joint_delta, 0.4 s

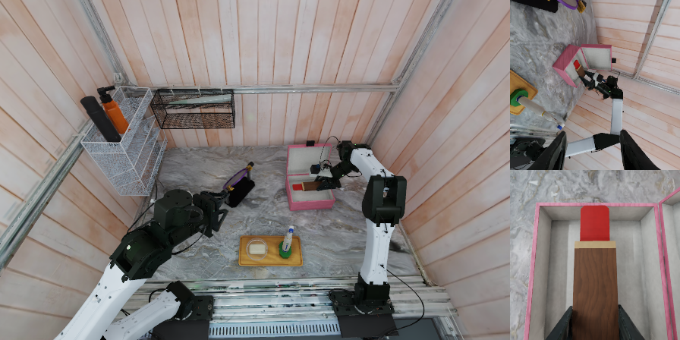R joints -3 130 111 -72 -35 -96, 443 -230 93, 1 57 -82, 100 3 3, 39. L joints -38 47 68 -48 2 -101, 205 140 355, 69 -57 -45, 47 -13 87, 50. Camera -115 59 895, 63 -1 -78, -3 -100 -1

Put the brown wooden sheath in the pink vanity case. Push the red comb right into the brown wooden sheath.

R499501496488495499461
